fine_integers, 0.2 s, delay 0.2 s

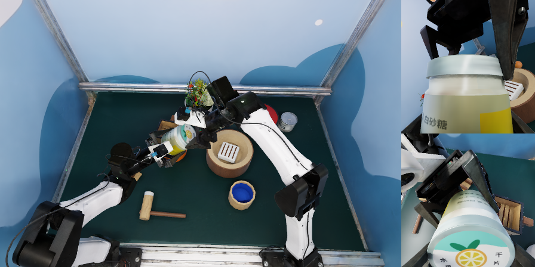R 338 53 276, -2 74 -67, 99 11 9, 82. L 336 95 238, 57 -82 1, -69 -49 -53, 82. Camera -80 7 901, 56 1 -83, 3 -100 1
33836,5299,27561,-15994,-18667,-8096,8191,33585,9532,23834,14698,-14025,20141,8217

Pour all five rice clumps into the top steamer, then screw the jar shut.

33744,2951,29806,-15172,-19485,-8554,4052,33638,9627,23866,14670,-14043,20145,4118
